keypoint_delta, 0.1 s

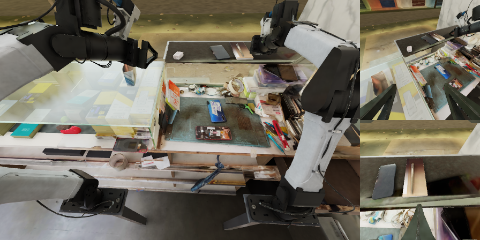R 344 303 678, 5 55 83, 100 1 -6, 0. L -120 206 452, 49 43 75, 84 -2 -54, 91. Camera 549, -2 77 64, 100 2 0

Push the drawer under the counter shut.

R518479461511503499511504496 L501506505501506499491505501
